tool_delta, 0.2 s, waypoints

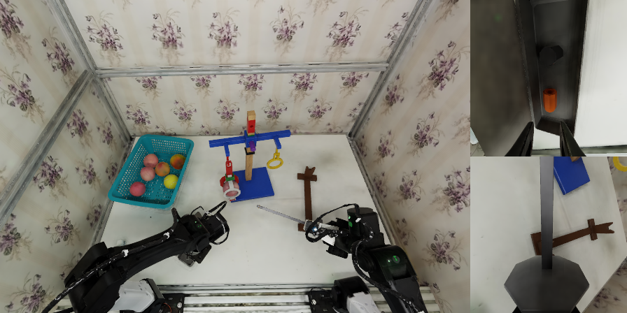R 275 750 296, -25 77 59, 35 -50 80, 20. L -165 857 277, -26 94 21, 79 34 -52, 27. Camera 923, -1 78 63, 100 1 0

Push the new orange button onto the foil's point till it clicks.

R500500500500500500489 L501505540499498501499
